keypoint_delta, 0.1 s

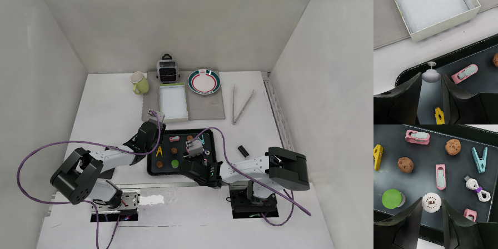R 25 890 338, -29 50 82, 94 2 33, 27. L -120 883 472, 30 48 83, 94 -1 -34, 26. Camera 969, 1 87 50, 100 -1 0

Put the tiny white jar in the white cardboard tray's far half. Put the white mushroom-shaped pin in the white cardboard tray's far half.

R503486534529504509499502495 L512492537452511512479511493
